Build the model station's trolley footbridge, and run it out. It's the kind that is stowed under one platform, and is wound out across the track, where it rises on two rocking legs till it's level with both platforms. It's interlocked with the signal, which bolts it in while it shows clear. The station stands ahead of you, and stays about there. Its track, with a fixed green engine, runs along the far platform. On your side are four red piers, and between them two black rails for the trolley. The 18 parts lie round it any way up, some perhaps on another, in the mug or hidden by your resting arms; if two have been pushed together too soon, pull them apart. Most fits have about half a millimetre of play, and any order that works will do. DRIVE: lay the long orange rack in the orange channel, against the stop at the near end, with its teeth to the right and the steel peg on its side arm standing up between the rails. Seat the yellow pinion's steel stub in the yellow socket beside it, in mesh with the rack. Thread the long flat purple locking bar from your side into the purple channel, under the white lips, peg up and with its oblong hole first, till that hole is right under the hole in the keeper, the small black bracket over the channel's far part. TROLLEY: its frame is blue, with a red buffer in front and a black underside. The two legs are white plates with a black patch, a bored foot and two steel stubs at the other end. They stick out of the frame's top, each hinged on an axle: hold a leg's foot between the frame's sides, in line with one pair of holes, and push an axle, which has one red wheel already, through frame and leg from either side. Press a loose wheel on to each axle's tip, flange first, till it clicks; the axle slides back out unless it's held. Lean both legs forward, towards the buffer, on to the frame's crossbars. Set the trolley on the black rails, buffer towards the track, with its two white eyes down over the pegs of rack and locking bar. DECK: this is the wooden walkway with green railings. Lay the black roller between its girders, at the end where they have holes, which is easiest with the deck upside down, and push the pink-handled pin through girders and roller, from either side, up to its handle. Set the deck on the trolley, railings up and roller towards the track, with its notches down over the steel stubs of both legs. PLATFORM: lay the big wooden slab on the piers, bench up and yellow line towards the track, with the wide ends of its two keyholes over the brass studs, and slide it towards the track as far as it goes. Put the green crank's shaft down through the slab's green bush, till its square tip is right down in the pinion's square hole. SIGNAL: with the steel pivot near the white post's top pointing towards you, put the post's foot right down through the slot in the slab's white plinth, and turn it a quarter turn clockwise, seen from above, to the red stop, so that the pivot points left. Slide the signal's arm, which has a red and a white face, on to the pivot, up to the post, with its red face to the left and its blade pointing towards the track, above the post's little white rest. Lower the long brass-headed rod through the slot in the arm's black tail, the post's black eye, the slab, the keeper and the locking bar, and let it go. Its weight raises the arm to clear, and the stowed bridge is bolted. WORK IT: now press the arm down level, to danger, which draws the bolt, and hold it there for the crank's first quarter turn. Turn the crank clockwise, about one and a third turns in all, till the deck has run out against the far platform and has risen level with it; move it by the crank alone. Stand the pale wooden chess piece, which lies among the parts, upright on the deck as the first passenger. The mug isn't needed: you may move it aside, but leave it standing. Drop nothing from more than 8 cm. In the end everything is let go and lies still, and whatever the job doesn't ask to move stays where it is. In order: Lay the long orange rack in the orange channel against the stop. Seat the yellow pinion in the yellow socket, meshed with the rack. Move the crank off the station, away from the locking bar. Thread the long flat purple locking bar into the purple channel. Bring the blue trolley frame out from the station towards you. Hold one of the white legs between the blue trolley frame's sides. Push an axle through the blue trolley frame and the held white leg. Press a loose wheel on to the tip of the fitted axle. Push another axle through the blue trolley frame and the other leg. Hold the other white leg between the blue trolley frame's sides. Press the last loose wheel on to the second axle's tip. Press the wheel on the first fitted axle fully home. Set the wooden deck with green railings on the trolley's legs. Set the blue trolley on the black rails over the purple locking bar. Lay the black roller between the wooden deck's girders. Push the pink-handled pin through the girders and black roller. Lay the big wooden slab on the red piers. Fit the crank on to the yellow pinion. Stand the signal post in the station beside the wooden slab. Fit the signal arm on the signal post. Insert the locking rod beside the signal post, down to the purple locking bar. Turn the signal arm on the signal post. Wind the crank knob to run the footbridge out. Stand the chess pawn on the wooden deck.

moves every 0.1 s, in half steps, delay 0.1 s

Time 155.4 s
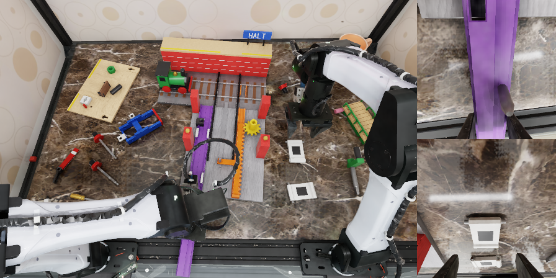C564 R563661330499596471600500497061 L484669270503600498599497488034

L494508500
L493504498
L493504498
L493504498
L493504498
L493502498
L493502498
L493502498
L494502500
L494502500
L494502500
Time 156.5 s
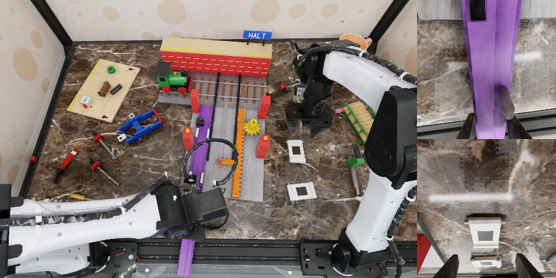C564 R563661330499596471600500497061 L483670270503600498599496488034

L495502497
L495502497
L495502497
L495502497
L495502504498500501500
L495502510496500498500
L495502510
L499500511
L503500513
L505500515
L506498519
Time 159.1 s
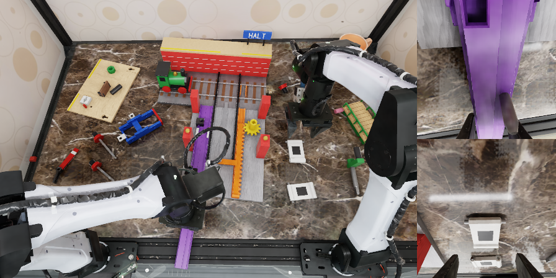C564 R563661330499596471600500497061 L482671274503599487599495485034

L512496569524494497500
L513496570524492497500
L515496575527492498500
L500500500500500500500
hold
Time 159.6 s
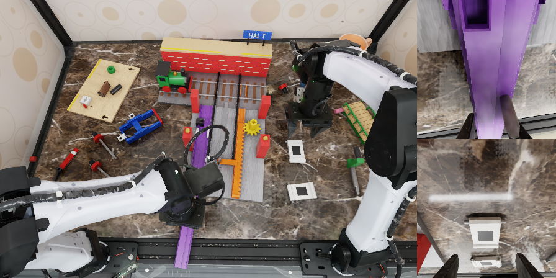C564 R563661330499596471600500497061 L482671274503599483599494485034

hold
L502500506
L502498506502498499500
L505496506500496500500
L507494505
L507492505497494500500
L508490506496492501500
L510488505494492502500
L508490503496492501500
L507490505497494500500
L505492503
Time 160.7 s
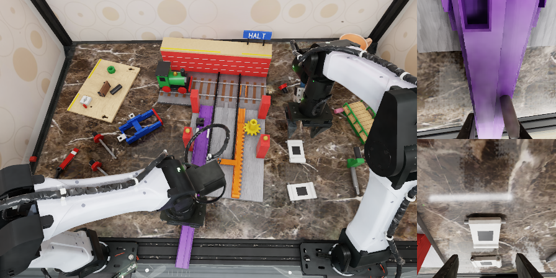C564 R563661330499596471600500497061 L483670274503598482599495487034

L505492503
L505492503
L505492503
L505492503
L505492503
L504492505
L503494503
L500500500
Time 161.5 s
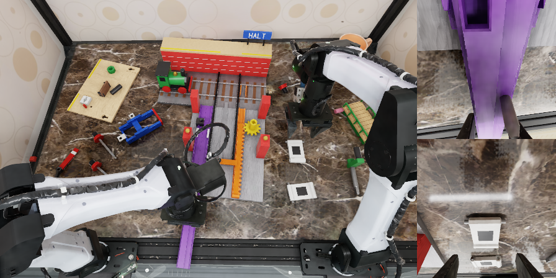C564 R563661330499596471600500497061 L483670274503598480599494489034

L500500500500500500500
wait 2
L500500506
L501498513501502504500
L500498516
L500500521504504505500
L497500518503504503500
L497500518503506503500
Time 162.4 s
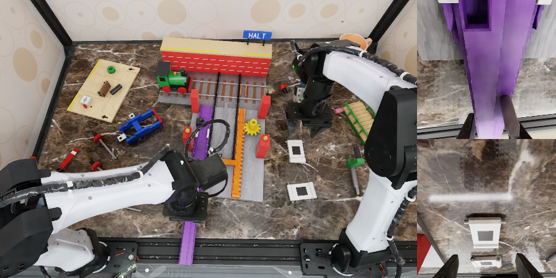C564 R563661330499596471600500497061 L484670276502598479599496491034

L497500518503506503500
L497500518503506503500
L496500517503506503500
L497500518501506502500
L497500521503506500500
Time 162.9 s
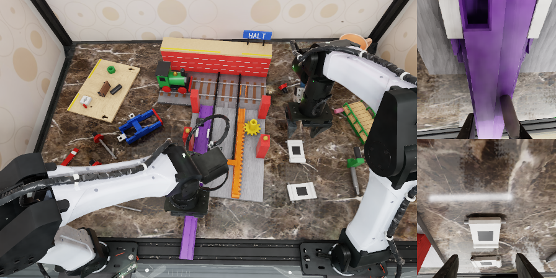C564 R563661330499596471600500497061 L484670279502598479599496491034

L497500521503506500500
L500500521504506502500
L500500521504506502500
L498500523504504502500
L500500524506504500500
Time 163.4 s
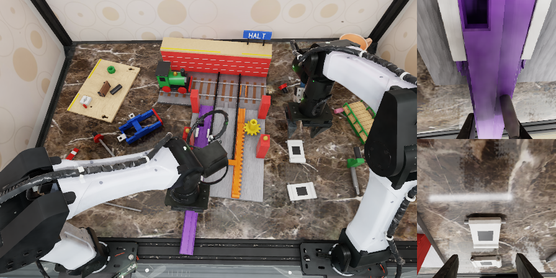C564 R563661330499596471600500497061 L485669282501598478599496490034

L499500520
L500502516
L499502511
L499502511
L499502511
L498502510
L498500510
L498500510
L498500510
L498502510
L498502510
L499500508
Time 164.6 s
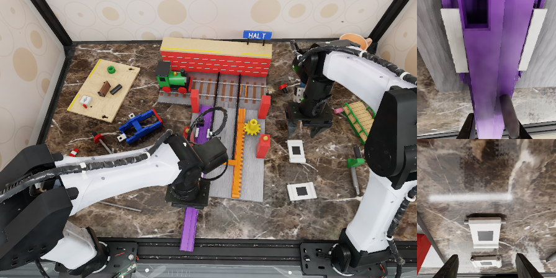C564 R563661330499596471600500497061 L485669284502598479599496489034

L499500508
L499500508
L499502508
L499500508
L499500508
L501500507
L501500507
L500500506
L500500506
L500500506
L500500506
L500500506
L500500506
L500500506503502500514
L500500506503502500508
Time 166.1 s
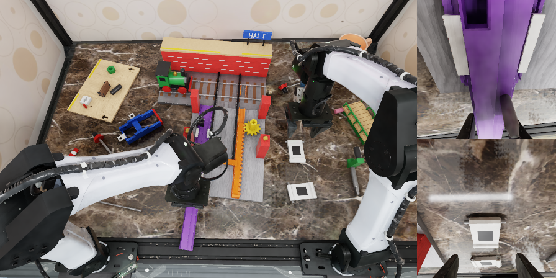C564 R563661330499596471600500497061 L484670285501598480599497489038

hold
L505500493
L505500490
L505500490
L506500489495502497500
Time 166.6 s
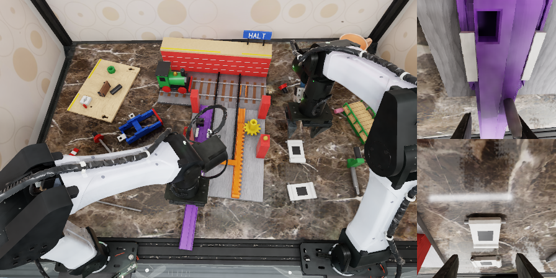C564 R563661330499596471600500497061 L484670286500598483599498489042

L506490489495502497500
L506482489495502497500
L505456490496502498495
L502436487496502498495
L498432489501504507494
L493438485506504516494
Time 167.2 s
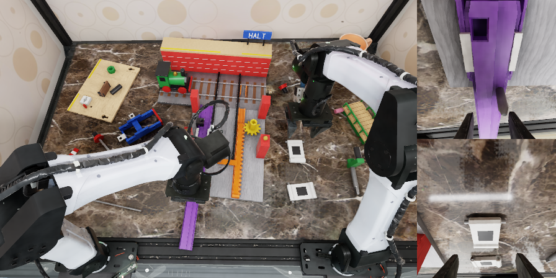C564 R563661330499596471600500497061 L485663288500599484599498489036

L486464483514506528494
L481484482519506537494
L480498486524506540494
L482504494528504542494
L484500500531504539494
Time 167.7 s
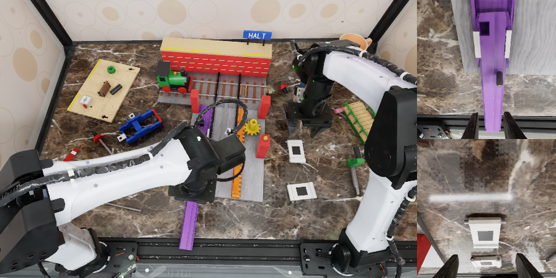C564 R563661330499596471600500497061 L485658288481598498597518485025

L490494504534506536494
L494490505537508534494
L497486505542510533494
L500486506542510530494
L502488506542512527494
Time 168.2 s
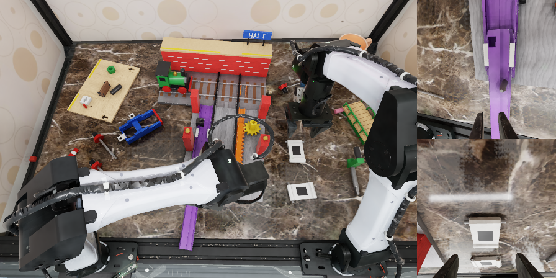C564 R563661330499596471600500497061 L486656289464591523591539486014

L500510506535510522495
L497532503527508519495
L494550500516504512500
L492562497509502508500
L495552504505502503500
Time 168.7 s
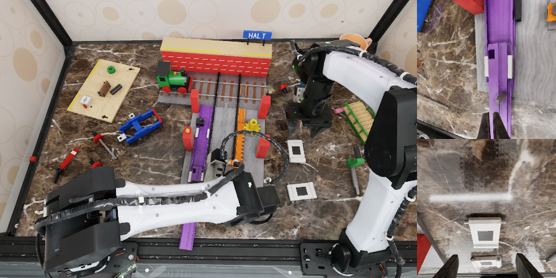C564 R563661330499596471600500497061 L487661291457582538586550489005

L501540510
L506526529
L505518546
L504514563
L505510570
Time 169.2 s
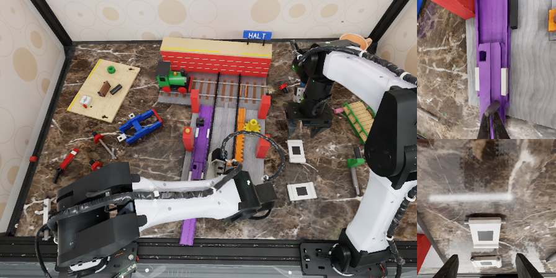C564 R563661330499596471600500497061 L488666297458582539587549491005

L506506571500506506500
L509506569500506506500
L512506566498508504500
L512506566498508504500
L511508565498508504500
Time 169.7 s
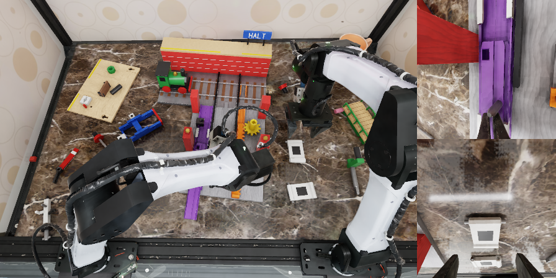C564 R563661330499596471600500497061 L489665312457581539587549492005

L511508559498508504500
L510508545498508504500
L509508535498508504500
L508508528498508504500
L508510525497506503500
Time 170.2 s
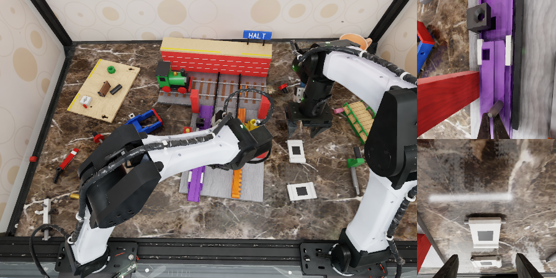C564 R563661330499596471600500497061 L490665323457581539586550491005

L507510523
L506510519
L506510510
L506510510
L508510512
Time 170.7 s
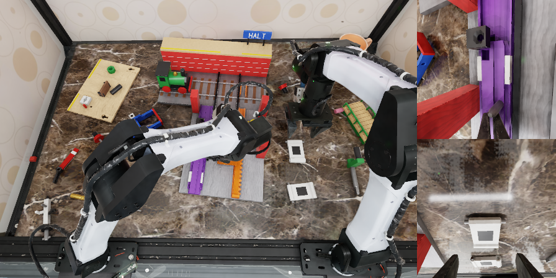C564 R563661330499596471600500497061 L491665327457581539586550490005

L507510515
L504510510
L503510503
L503510497
L503510497
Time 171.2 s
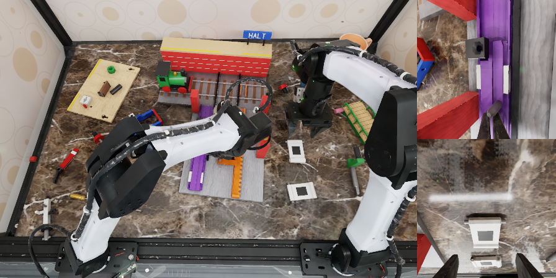C564 R563661330499596471600500497061 L491665329457581539586550490005

L503510497
L503510497
L503510497
L503510497
L503510497
L503506497
L503504497
L505502496
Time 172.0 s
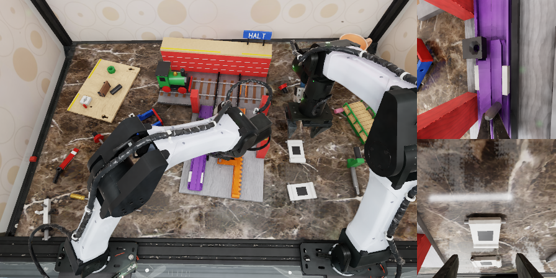C564 R563661330499596471600500497061 L491667329457581539585551489004

L503502497
L503502497
L505502496
L503502497
L503502497
L503502497
L503502497
L503502497
L503502497
L503502497
hold
L501502502
L500502506
L499502508
L504500510
L504496507
L502496506
L498496504
